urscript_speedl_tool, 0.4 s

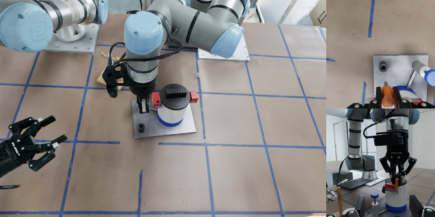R -229 574 252, 79 0 61, 61 0 -79, 64. L -11 622 359, 0 100 1, -14 -1 99, 19. Camera 811, 8 87 49, 100 -9 0

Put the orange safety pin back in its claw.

speedl(in_tool([0.000, 0.000, 0.000, 0.00, 0.00, 0.00]), a=5) # right
rq_move(70) # right
speedl(in_tool([-0.108, 0.066, 0.004, 0.00, 0.00, 0.00]), a=5) # left
rq_move(255) # left
